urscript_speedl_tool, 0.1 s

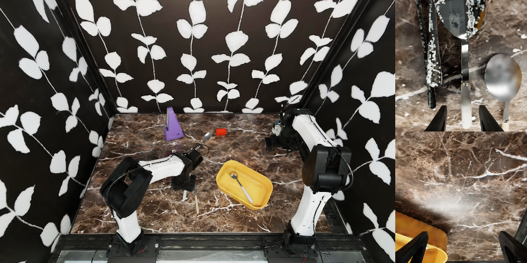R 388 753 495, 0 100 -1, 100 0 -2, 92. L -56 854 349, 0 100 0, 99 0 -12, 40. Camera 877, 1 77 63, 100 -1 0

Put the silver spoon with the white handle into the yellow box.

speedl(in_tool([0.000, 0.000, 0.000, 0.00, 0.00, 0.00]), a=5) # right
rq_move(0) # right
speedl(in_tool([-0.001, 0.001, 0.021, 0.00, 0.00, 0.00]), a=5) # left
rq_move(143) # left
